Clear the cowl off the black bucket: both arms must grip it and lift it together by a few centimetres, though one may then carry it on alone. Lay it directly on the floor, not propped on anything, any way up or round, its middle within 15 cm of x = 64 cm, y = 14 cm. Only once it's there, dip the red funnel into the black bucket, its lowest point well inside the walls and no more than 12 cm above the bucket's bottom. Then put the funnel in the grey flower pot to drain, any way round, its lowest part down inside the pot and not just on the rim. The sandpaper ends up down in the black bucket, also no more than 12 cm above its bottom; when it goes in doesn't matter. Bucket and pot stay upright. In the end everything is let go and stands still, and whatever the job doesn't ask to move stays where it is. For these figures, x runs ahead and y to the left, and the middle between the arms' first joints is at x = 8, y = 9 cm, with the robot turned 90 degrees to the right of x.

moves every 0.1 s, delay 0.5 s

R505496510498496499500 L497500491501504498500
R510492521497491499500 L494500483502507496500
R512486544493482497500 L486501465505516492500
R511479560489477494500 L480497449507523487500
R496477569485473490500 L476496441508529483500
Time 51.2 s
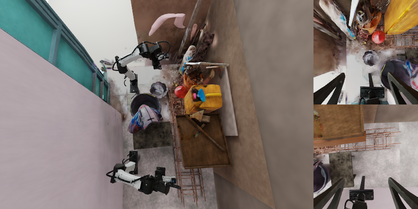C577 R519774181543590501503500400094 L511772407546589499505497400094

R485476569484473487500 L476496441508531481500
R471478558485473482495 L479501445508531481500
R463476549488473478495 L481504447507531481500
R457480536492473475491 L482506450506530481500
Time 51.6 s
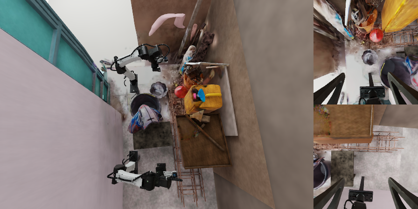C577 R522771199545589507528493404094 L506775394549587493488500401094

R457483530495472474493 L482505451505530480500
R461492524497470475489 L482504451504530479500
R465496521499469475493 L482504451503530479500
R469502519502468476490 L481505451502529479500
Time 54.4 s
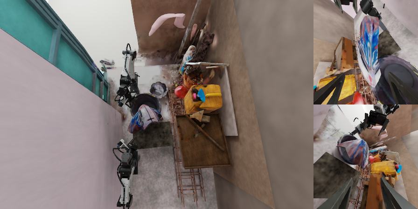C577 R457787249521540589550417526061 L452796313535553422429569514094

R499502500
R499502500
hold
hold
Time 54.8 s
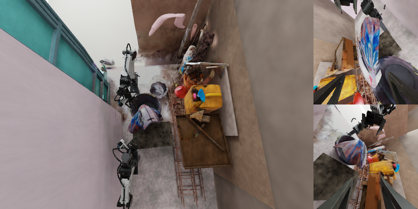C577 R458786249522539590549416524061 L452796313535552422429569514094

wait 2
R499506503502501500500 L499506496497497498500
R499510505504502499500 L498511493494495495500
R498518510510504497500 L498516488490491491500
R499519515516507495500 L500514484485487489500
R501517517519509495500 L501506482480486489500
R505509517521511495500 L503499481478485489500
R509496518522511497500 L504491482477485491500
R509490518522510497500 L504488483477486492500
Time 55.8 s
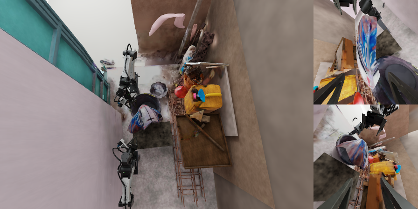C577 R456792250521538590548415524061 L450802312539551423433573514094

R510486520518508498500 L506488483478488493500
R508487522515505498500 L508490483479489493500
R509484524512503499500 L513489479482491495500
R511482525511502499500 L517487476484493497500
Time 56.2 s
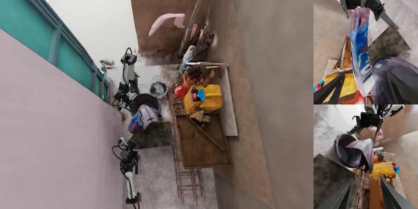C577 R454805255527526593543411513061 L448812308552537423443582501094

R508481524510500500500 L520483475486495499500
R503481523510497500500 L520481474488496500500
R499479519509496500500 L513481475490499501500
R498479516508496500500 L507484478492502502500
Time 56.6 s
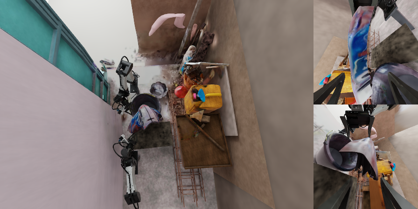C577 R458808262535517592541409502061 L449816302562521425453587486094

R496480512507496499491 L502489483495503501491
R497479510507496499491 L500492486497503501491
R497482508505496499482 L498493487497503501482
R497485507504497499482 L499493488497503501482
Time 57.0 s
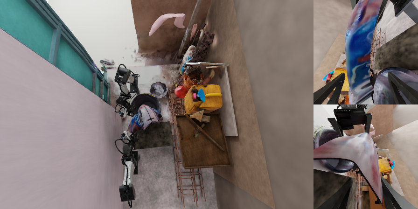C577 R460809266538516591541409499061 L456815298568515428456587477094

R497486507503497499482 L499493489497502501482
R497486507503497499482 L500493489497502501482
R497488506503497500482 L499494491498502501482
R498493504502498500484 L499497495499502501482
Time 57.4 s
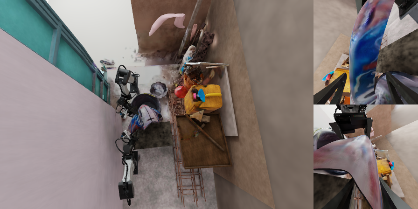C577 R460807268537514592541409497046 L457813296567514427455586475080

R499498502500499500488 L497501497501502500482
R499501501499499500491 L497503497501502500482
R498503501499499502492 L496504497502502500482
R498505501499499503495 L496505498502502500491
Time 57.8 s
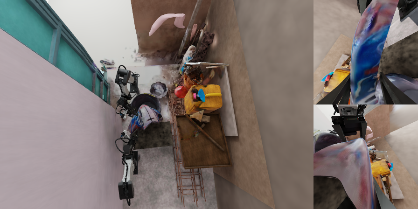C577 R460804269535511593541409495017 L457812295567512427455585473051

R497506501498499503495 L497505498503502500491
R497506501498499503493 L498505498503502500491
R497505501499499504493 L498505498503502500490
R498506501498499504493 L497505498503502500490
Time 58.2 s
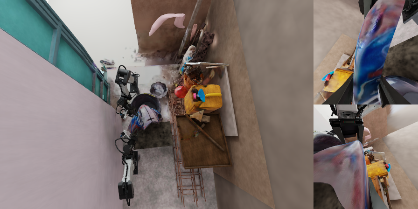C577 R460802269536508593538408494008 L457811294567511427455584471047

R498506501498499503493 L496505498503502500490
R497506501498499504493 L497505498503502500490
R497506501498499504493 L497505498503502500490
R497506501498499504493 L497505498503502500490
R497506501498499503493 L497505498503502500490
R497501501498499504493 L497500498503502500490
R497495501498499504493 L497495498503502500490
R498483501498499503493 L497482498503502500490
R497472501499499503493 L497471498503502499490
R497466501 L497464498503502499490
R497465501 L497463498503502499490
R497472501 L497470498503502499490
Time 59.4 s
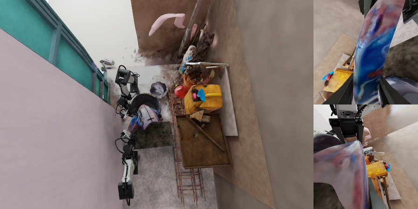C577 R460802269536509593538408494008 L457810294567511427454584471047

R497479501 L497477497503502499490
R497489501 L497486497502502499490
R497494501 L497491497502503499490
R496495501500498502540 L497492497501503499490
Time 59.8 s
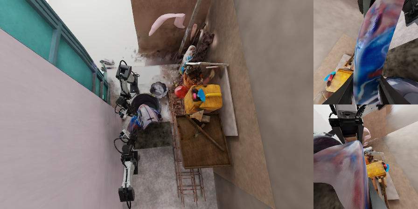C577 R460793269536510593539408495008 L458801294567512427454584471047

R496495501501498502540 L496492497501503499490
R497496500501498502540 L497490498500503499490
R499502499499500501514 L501486501497499499490
R500502498499500501507 L502485502496499499490
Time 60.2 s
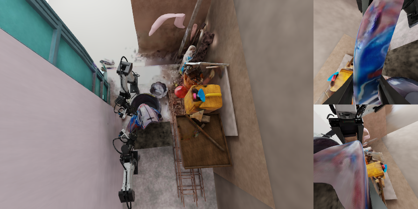C577 R461789269536511593539408495008 L458798295568513428454584472047

R501502499 L502484502495498499490
R502502498 L502485502495498500490
R501502499 L502488501495498500490
R498502489 L503492502496498501490
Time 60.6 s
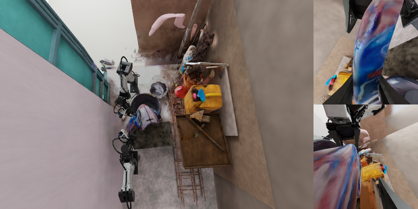C577 R459787270534510594540408495059 L456800293565517425453586479047

R495501480 L503496502497498501490
R492501464 L502496502497498501490
R491507455497502500500 L502497502497498501490
R498508457490505504500 L502498502
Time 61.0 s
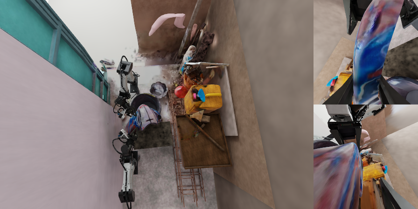C577 R459787270534510594541409495059 L456797293564515425454586478047

R506508464483507508500 L502501501
R515496480477509514500 L501503501
R518488489475509519500 L500503500
R518493502471507525495 L499503500
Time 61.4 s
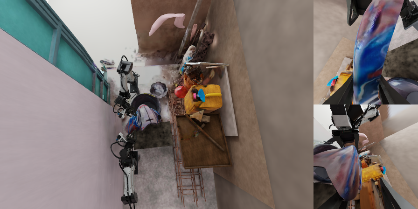C577 R454780258527503596544411490060 L456796293565513425454585475047

R512505511469502529495 L500503500
R507520520468498534495 L500503500
R502528527469494538500 L500503500
R500537534470493540500 L499503500
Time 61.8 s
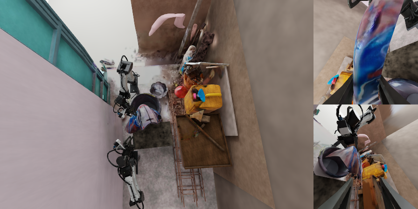C577 R457770251531515594555416495060 L457795293566513426454585474047

R500540537472493541500 L499503500
R499540538474493541495 L500503500
R500536537475495541495 L500503500
R501532535476496541495 L500503500
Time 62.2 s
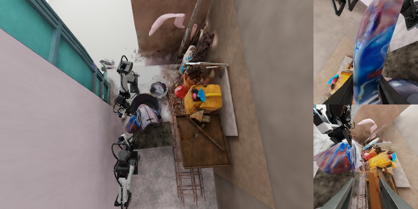C577 R467766259528551581579440510053 L457795293566513426454585474047

R502529533477498540500 L500503500
R500529527477498537500 L500502500
R497529520478498535500 L500503500
R492524509482498528500 L499502500
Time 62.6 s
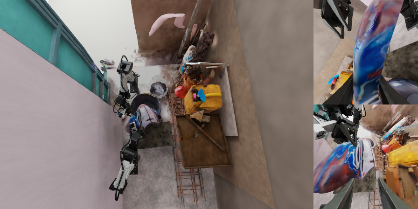C577 R471776273506576565594474522049 L457795293566513426454585474047

R490519501485499523500 L499502500
R488514493488499516500 L500502500
R490511492491499512500 L500502500
R492512491493499510500 L500502500
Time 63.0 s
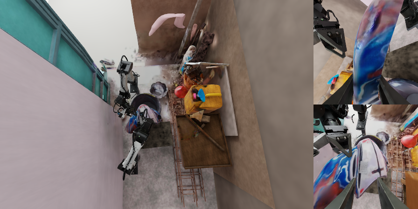C577 R477782288478584549597512523047 L457795293566512426454585473047

R494514493493499508500 L500502500
R495514494494499507500 L500502500
R495514495494499507500 L500502500
R496513496495499506500 L499502500
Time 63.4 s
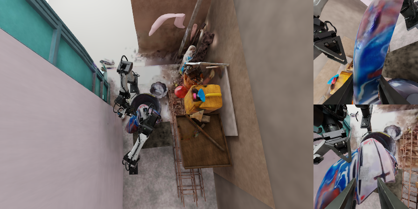C577 R476783289469584545595523522047 L457795293566512426454585473047

R497511496496499504500 L500502500
R498507497497499503500
R498504497 L500502500
R499503499 L499502500
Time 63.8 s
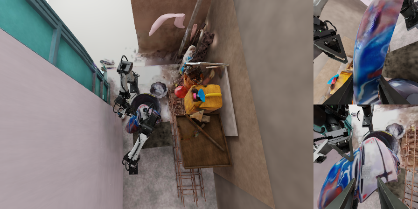C577 R475784288466584542594527521047 L457795293566512426454585473047

L500502500
hold
hold
L499502500
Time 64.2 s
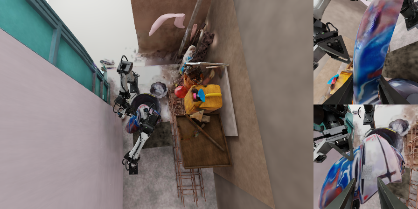C577 R474786288463584540593532520047 L457795293566513426454585473047

hold
hold
hold
hold
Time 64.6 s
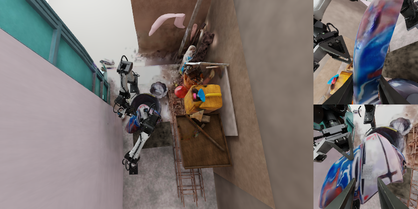C577 R474786288463584540593531521047 L457795293566513426454585473047

R499505503496502500500
R498509507492504500500
R496517509489507501500
R495519509487508500500
R495516504490507498500
R497514500494506497500
R500511498497505496500
R501507498499504495500
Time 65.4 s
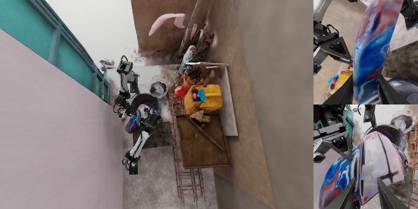C577 R474791290461585535592536516047 L457796293566513426454585474047

R502498499500503494500 L501492500
R502493499501502494500 L501487499495499500490
R502493498501502494495 L501486499495499500490
R502493498501502494495 L501486499495499500490
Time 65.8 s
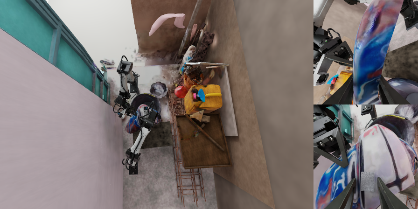C577 R472797290459587529591539511047 L457798294565515426454585476047

R501492498501502494494 L501487499495499500490
R500493499501501496494 L501488499496499500490
R500495499500501497494 L501491500
R499497499500500499494 L501494500
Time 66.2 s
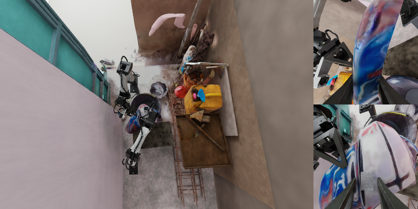C577 R472798290460587529592539510044 L456799294565516426454586478047

R499498499500500500494 L501495500
R500499499500500500494 L501495500
R500499499500500500494 L501495500
R501500499500500500494 L500495500
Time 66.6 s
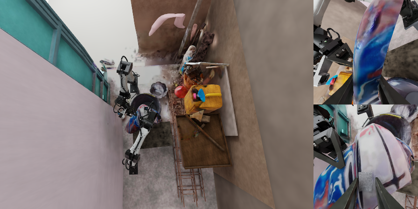C577 R472797290464588531593535509036 L456797293565514425453585475047

R501501500499500500494 L500496500
R501502500499500500495 L500497500
R501502500499500500495 L501497500
R501496497501500501507 L500497500
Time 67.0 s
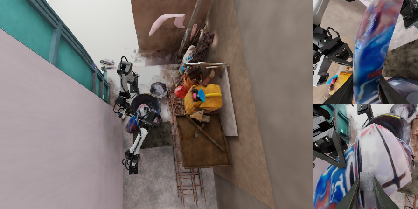C577 R472796290465588531594534509028 L457797293565514425454585475047

R501489494503500501500 L500497500
R501477488507500501500 L500497500
R500465483511499501500
R499464481511499502500 L500503501
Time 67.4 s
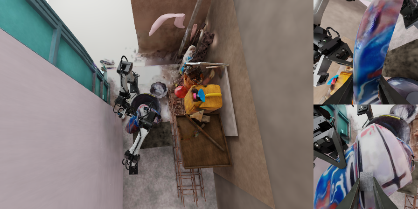C577 R472796290465588531594534509027 L457797293565514426454586476047

R498467484511499502500 L499510500
R495479491508498503500 L498515499505502499490
R495489497506497504500 L498515499505502499490
R496494500504497504500 L498515499505502499490
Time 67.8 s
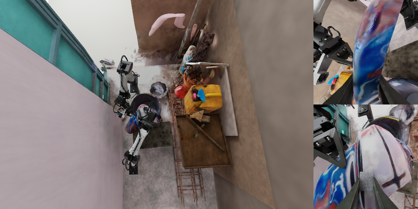C577 R472792288466588534594533509027 L457794293566512426454584472047

R497495500504498503500 L498514499505502499490
R497495501504498503500 L498514499505502499490
R498495501504498503500 L498513499505502499490
R498494501504499502500 L499512500504502499490
